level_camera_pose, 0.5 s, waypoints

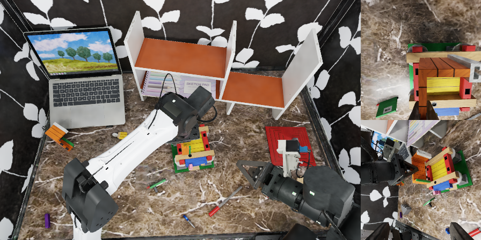R 174 549 167, -62 47 62, 60 80 -1, 72. L 5 651 308, 0 96 27, 99 -4 14, 7. Camera 818, 0 87 49, 100 -1 0
R543637292438547562560580499072 L501663327500596527599496514007

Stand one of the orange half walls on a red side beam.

R543637292438547562560580499073 L500666327496597525599500515000
